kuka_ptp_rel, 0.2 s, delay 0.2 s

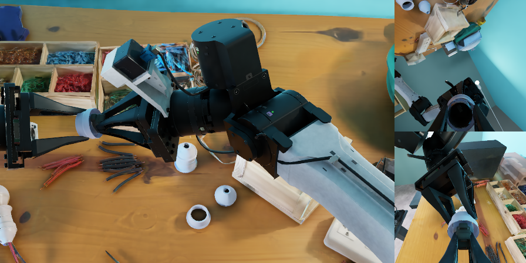R joints 36 116 107 -20 -47 -17, 375 117 279, 6 94 -34, 99 -9 -8, 14. L joints 1 92 76 -31 68 -105, 377 157 270, 26 -92 -28, 87 10 48, 32. Camera 30 18 792, 55 -3 -84, 1 -100 4

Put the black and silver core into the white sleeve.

R: PTP_REL {A1 0.24, A2 0.52, A3 0.51, A4 0.13, A5 0.23, A6 0.18}
R: GRIP(0.0)
L: GRIP(21.5)
